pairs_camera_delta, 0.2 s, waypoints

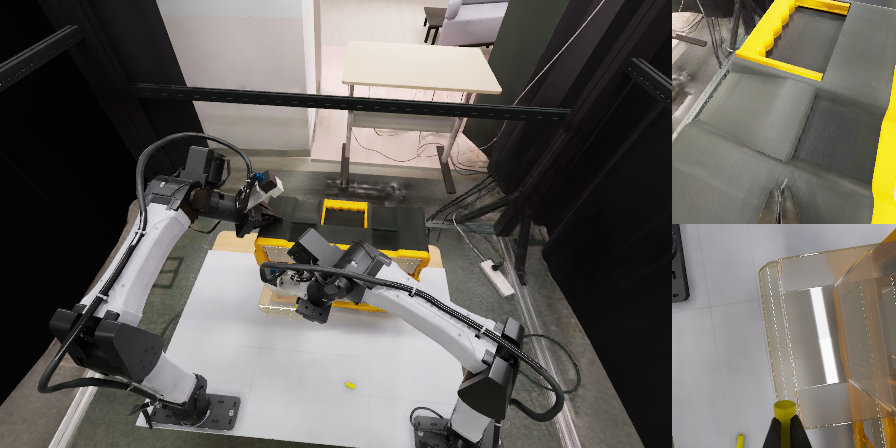R -73 181 662, -45 49 75, 24 -74 63, 4. L -136 -12 694, 77 18 62, 28 77 -58, 0. Camera 859, 2 -63 -77

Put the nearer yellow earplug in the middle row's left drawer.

R: position x=-25 y=-26 z=+11 rotation rx=+0.7 ry=-1.8 rz=-0.1 grip=-4 | L: position x=-2 y=+6 z=+8 rotation rx=-2.0 ry=-1.4 rz=+0.6
